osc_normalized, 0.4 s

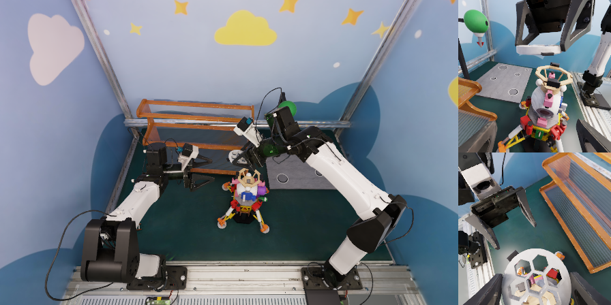R 306 24 330, 21 74 -63, 88 -43 -21, 69. L 291 127 267, 13 -99 -8, -98 -14 13, 85. Camera -138 74 882, 64 -2 -77, 0 -100 2

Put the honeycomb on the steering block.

[-0.110, -0.073, -0.086, -0.083, -0.076, 0.060, -0.20, -0.012, -0.078, -0.048, 0.122, -0.137, -0.149, -0.21]
